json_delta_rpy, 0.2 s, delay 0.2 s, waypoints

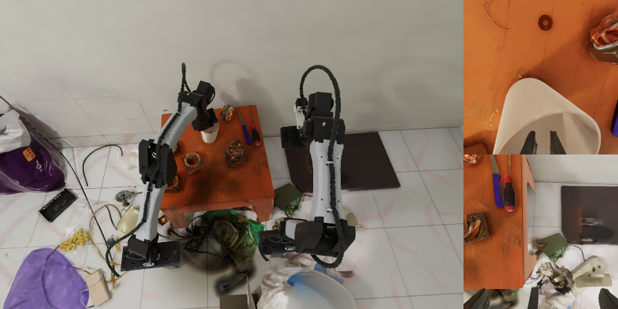R 281 -296 262, 48 0 -88, -1 -100 0, 93. L 482 7 95, 25 -13 -96, 21 -96 18, 14. Camera -132 -47 945, 48 -3 -88, -10 -99 -2

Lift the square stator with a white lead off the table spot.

{"right": {"position": {"x": 0.1, "y": 0.7, "z": 0.9}, "rotation": {"roll": 0.1, "pitch": 0.1, "yaw": -0.5}}, "left": {"position": {"x": -62.0, "y": 40.3, "z": 64.6}, "rotation": {"roll": 2.6, "pitch": 6.1, "yaw": 5.2}, "grip": 0.60}}
